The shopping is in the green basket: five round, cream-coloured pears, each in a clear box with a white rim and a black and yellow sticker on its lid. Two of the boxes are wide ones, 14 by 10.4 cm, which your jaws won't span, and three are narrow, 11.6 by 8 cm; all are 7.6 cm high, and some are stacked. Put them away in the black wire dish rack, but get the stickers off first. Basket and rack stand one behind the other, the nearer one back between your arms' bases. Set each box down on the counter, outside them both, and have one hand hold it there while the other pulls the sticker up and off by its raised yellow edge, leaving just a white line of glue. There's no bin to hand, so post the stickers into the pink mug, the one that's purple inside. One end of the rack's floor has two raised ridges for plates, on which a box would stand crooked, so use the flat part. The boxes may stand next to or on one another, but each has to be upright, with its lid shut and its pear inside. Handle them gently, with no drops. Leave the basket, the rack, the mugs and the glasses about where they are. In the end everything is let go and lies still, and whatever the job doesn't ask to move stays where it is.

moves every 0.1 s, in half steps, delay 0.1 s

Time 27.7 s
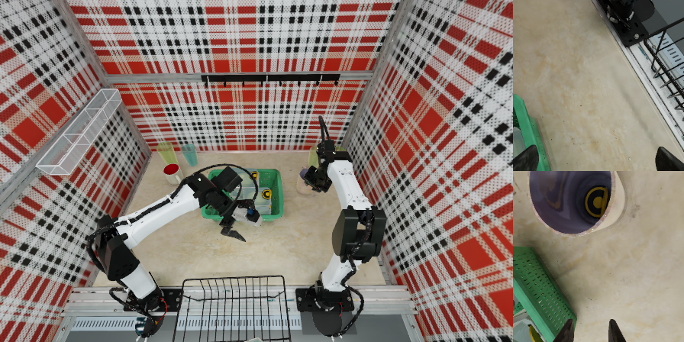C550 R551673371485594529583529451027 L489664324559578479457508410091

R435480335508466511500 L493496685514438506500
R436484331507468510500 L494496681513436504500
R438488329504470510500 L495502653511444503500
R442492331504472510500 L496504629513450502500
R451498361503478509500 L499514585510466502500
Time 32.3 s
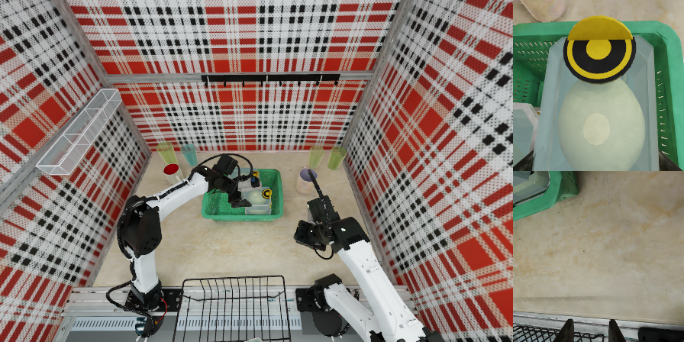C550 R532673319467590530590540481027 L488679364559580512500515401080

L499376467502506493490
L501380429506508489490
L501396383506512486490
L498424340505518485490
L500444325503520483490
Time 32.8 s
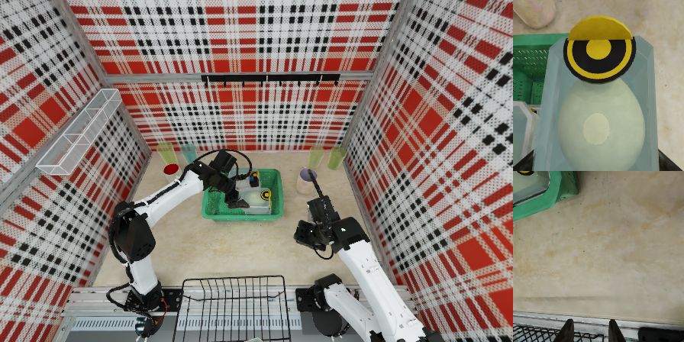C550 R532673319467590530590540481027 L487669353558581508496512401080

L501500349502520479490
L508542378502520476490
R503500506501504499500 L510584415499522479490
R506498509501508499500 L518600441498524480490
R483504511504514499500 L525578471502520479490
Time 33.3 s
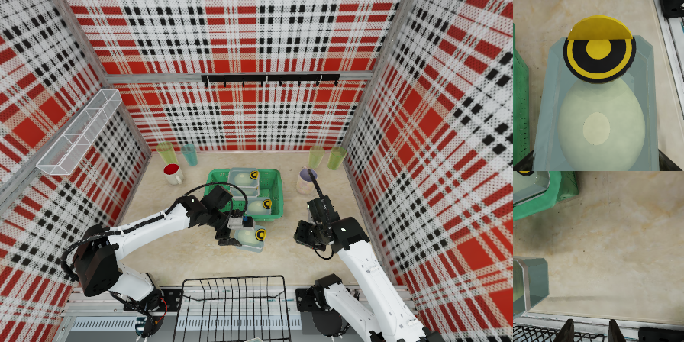C550 R532673319467590530590540481027 L481684322556583494483504402080

R459508515508520500500 L530562485503516477490
R411524503508518503500 L533538496505512479490
R380538497507520504500 L531524498503510480490
R381540492506516506500 L507530490496506496490
R397540500504516504500 L479552478488502514490
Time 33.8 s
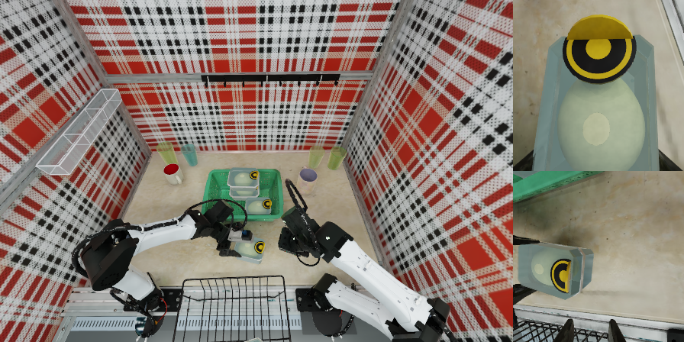C550 R515677314465589528590540486027 L481699319558581490478504402080

R438538510504516501500 L451572467484500529490
R464536515506510500500 L431594458479498542490
R487524515506510500500 L431592458478496541490
R498514516504508499500 L433590459478496541490
R500504514506506500500 L433590459478494541490
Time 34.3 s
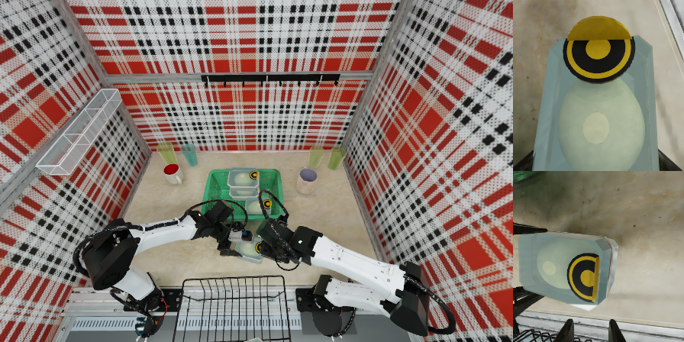C550 R504685312466590526590539482027 L482700319559580490477505403080

R503504514506504497500 L433590459478494541490
R504504513506504497500 L433590459478494541490
R505506511504504496500 L433590459478494541490
R506506509504504496500 L433590459478494541490
R506506506 L433590459478494541490
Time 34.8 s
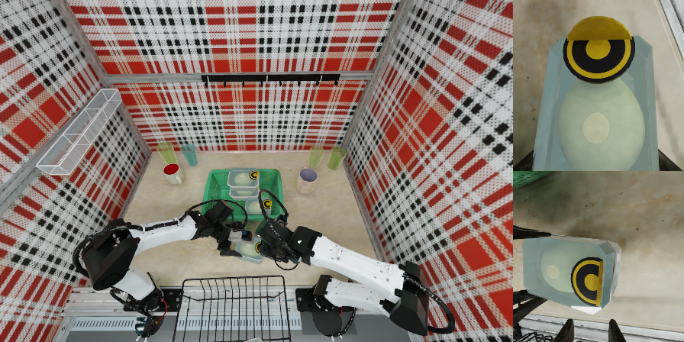C550 R504685313466590528590540482027 L482700319560580490477506403080

R504504504 L433590459477494542490
L433590459477494542490
L433590459477494542490
L433590459477494542490
L433590459477494542490
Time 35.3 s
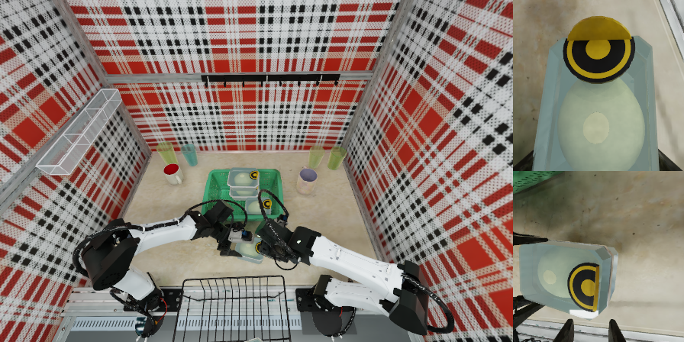C550 R504686314467590530590539481027 L482700319560580490477506403080

L462550472484498524490
L492512489489502505490
L499508490490502501515
L506504492490504498515
L509522489489504491512
L512530489486506483500
L509526492489504483500
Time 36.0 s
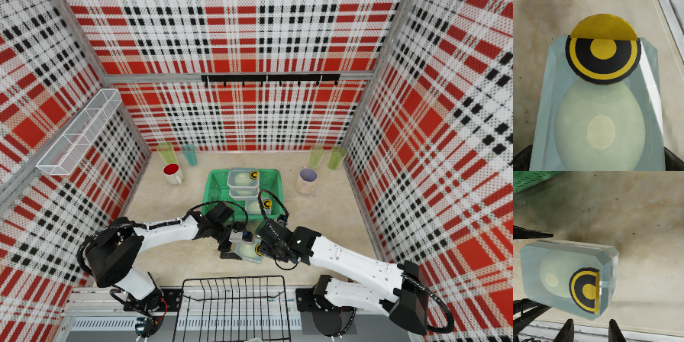C550 R504686314467590530590539481027 L482702319560579487476503403094

L504514493492502489500
L509496497496502490500
L509490497497502491500
L503494494496502496500
L502496493
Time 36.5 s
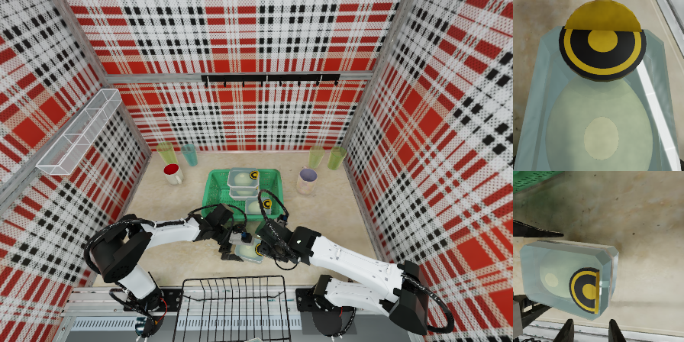C550 R504686314467590530590539481027 L483705319564575485475502403094

L499498493
L499500496
hold
hold
hold
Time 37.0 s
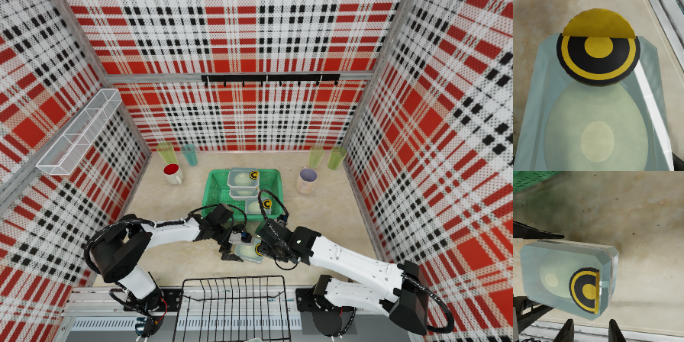C550 R504686314467590530590539481027 L483704318565574484474501403094

hold
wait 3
R490516510501504504500 L499502499499500501476
R477534519504508507500 L499502499499500501476
R478546521503508506500 L499500499500500500487
R478542521503506503500 L499500499500500500491
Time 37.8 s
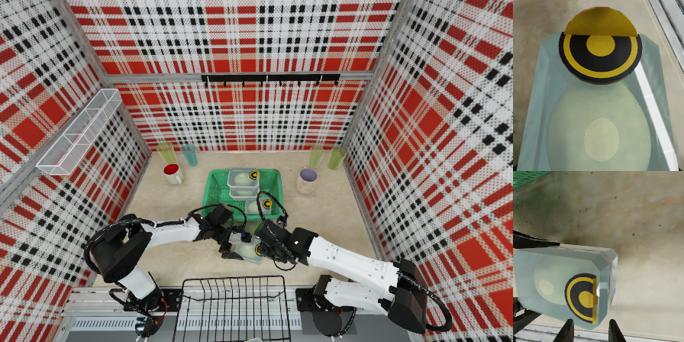C550 R504690314468590529590538480027 L483704318565574483474501403079

R484520518504504504500 L499500499500500500491
R490504513503502503500 L499502499500500500491
R494496508504502504473 L486518494497498508490
R497496506503502503473 L473536490494496517490
R503498503501502499490 L456554481491494528490
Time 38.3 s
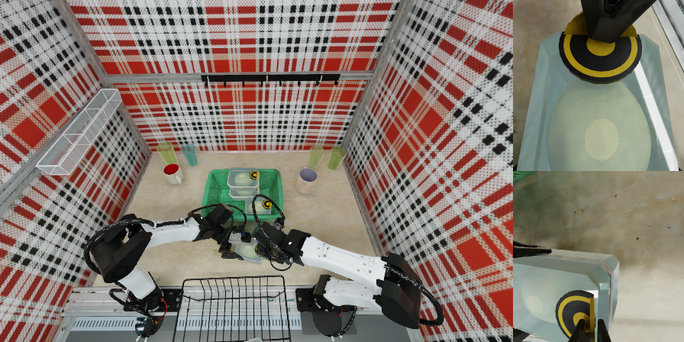C550 R502694316468590530590539478006 L483705318565574483474501403080

R504502501 L441574474487492538490
R507488499499502496500 L441572474487492538490
R511474497 L442570475488492537490
R513454496497502494499 L444570474488494537490
R513436496497502494499 L444570474488494537490
R506418500501500499499 L442570475487492538490
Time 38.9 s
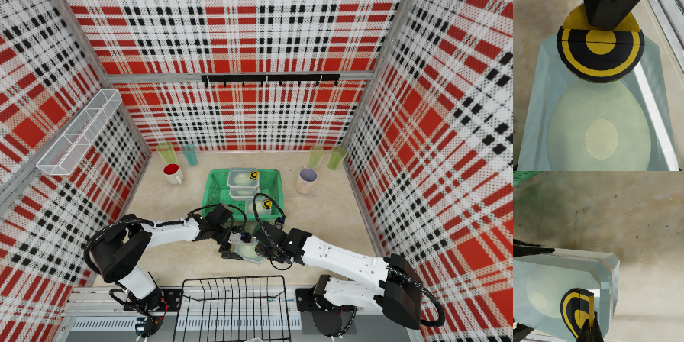C550 R502691315468590529590538478002 L483705318565574483474501403080

R501416504504500501499 L444570476487492538490
R503440503 L444570476487492538490
R506464500 L444570476487492538490
R510484499 L444570476487492538490
R507486502 L444570476487492538490
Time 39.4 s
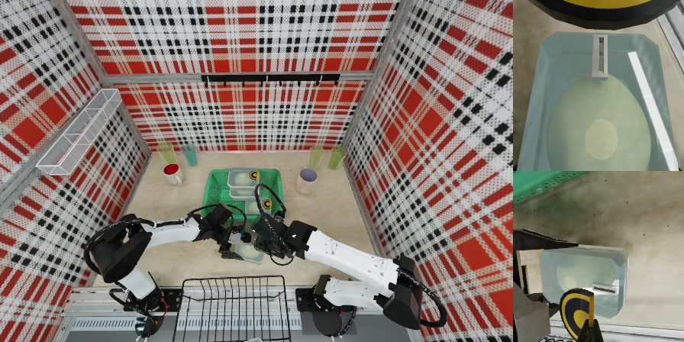C550 R501681316468590529590539478002 L483705318565574483474501403080

R504484504 L442570475487492538490
R501482504 L444570476487492538490
R501482504 L444570476487492538490
R499484504 L444570476487492538490
R500492503 L444570476487492538490
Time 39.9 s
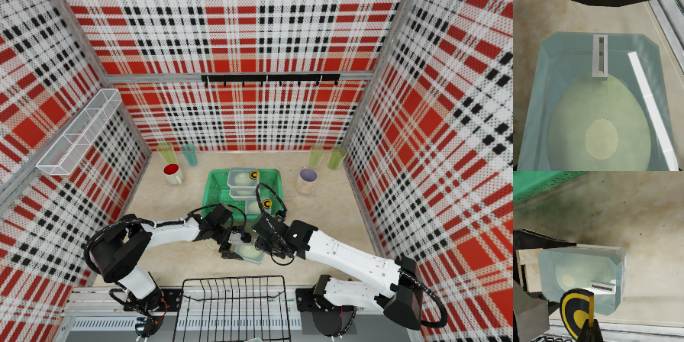C550 R502680316468590530590539478002 L483705318565574483474501403080

L444570476487492538490
L442570475487492538490
L444570476487492538490
R513486513497496497499 L471536484493496518490
R526470527496494496499 L497502494497500500490
R550460569494498497499 L499470490494502500490
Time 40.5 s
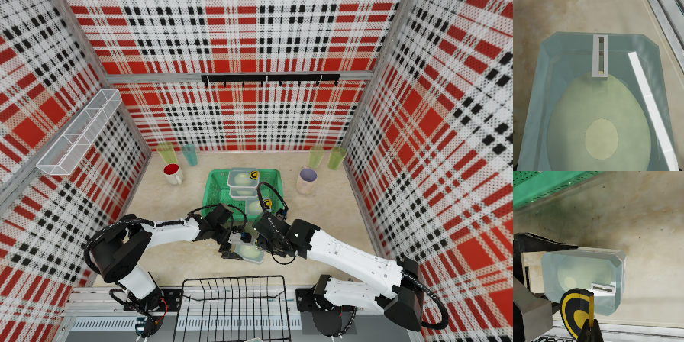C550 R503678318469590531589539478002 L483705318565574483474501403080

R563466594493500496499 L497436486492502500490
R579480616492504494499 L488386473490508501490
R579486619490504493499 L484338469493512498490
R579488622490504496499 L482298459500522489490
R577488623492506497499 L477286444503534483490
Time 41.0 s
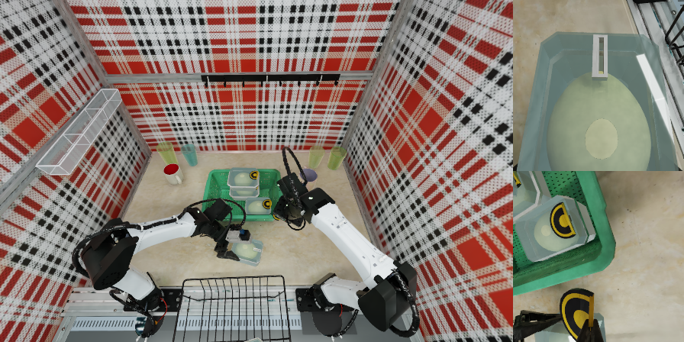C550 R521670342478591535586535463002 L480693315560577478473493404080

R578492624492506497499 L463314402500554483490
R580496623490508498499 L454342369497570483490
R580500623490510498499 L448398339499582484490
R581506622489512500499 L448432319500590483490
R579510622489514500499 L452470312499590482490
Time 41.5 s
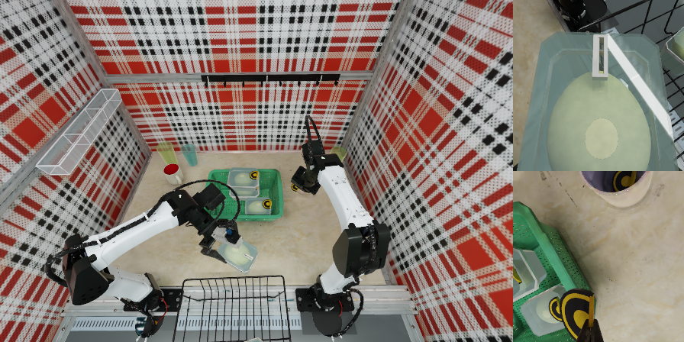C550 R541666371487593536581530450002 L474665299554575462443498418080

R580516623487514501499 L458492318500584480490
R570524613490512501499 L462520323498580480490
R560532603493510501499 L468534328496576482490
R536550560494504503499 L484550340495572477490
R515562533494500503499 L500560347492568474490
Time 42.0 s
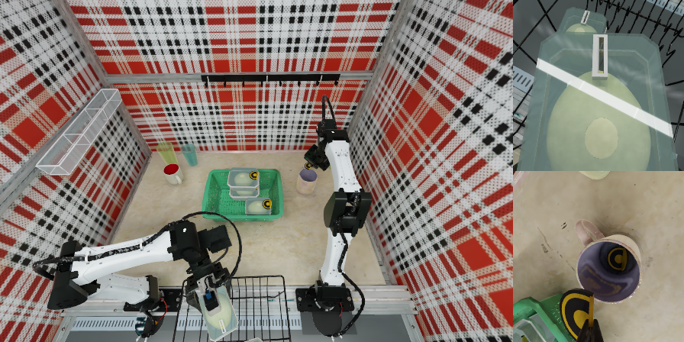C550 R558666398493593537575529441002 L463672264525575439408498460080

R501552504491498503499 L516574364495552474490
R497538503494498503499 L530586376496538476490
R496526504 L534578406495518480490
R497528503 L537564428495502483490
R497526503 L532544458493496484490
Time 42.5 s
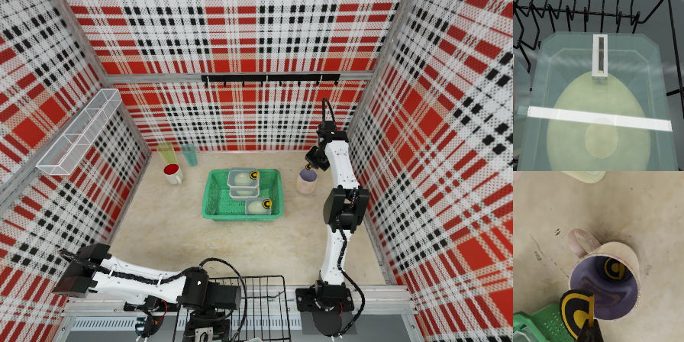C550 R559670400494594535575528440002 L459693239504575434400499493080

R497526503 L527532474495496486490
R497524503 L516524490500498492490
R497524503 L506524500506498497490
R497522503 L504510499501498499516
R497518503 L507502496497498500516
